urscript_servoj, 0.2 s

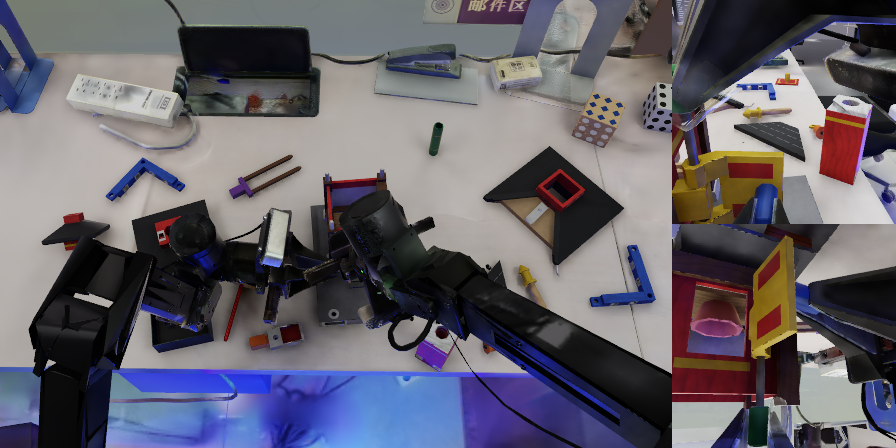R joints 43 99 73 -19 12 -169, 379 -12 148, 64 31 -70, -43 90 0, 10. L joints -18 132 58 79 78 -4, 356 9 90, -10 -100 2, -100 10 0, 11. Camera 0 -2 862, 48 1 -88, -1 -100 -1
servoj([0.7568, 1.7326, 1.2748, -0.3310, 0.2121, -2.9481]) # right
rq_move(226) # right
servoj([-0.3116, 2.3084, 1.0207, 1.3856, 1.3555, -0.0647]) # left
rq_move(224) # left

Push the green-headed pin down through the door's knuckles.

servoj([0.7549, 1.7406, 1.2680, -0.3267, 0.2114, -2.9511]) # right
rq_move(235) # right
rq_move(230) # left
